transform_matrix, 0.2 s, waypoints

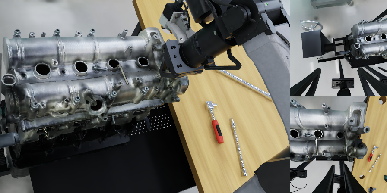R 334 -126 265, 24 3 -97, 19 -98 1, 23. L 270 274 307, 44 -2 -90, 0 -100 2, 92. Camera 1 214 740, 44 -44 -78, -22 -90 38
right matrix: 0.952 0.194 0.239 0.334 0.192 -0.981 0.034 -0.126 0.241 0.013 -0.971 0.265; gripper: 0.023
left matrix: 0.899 -0.003 0.438 0.270 0.006 -1.000 -0.018 0.274 0.438 0.019 -0.899 0.307; gripper: 0.092

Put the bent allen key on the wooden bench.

right matrix: 0.942 0.146 0.302 0.362 0.137 -0.989 0.049 -0.063 0.306 -0.005 -0.952 0.260; gripper: 0.022
left matrix: 0.899 -0.003 0.438 0.270 0.006 -1.000 -0.018 0.274 0.438 0.019 -0.899 0.308
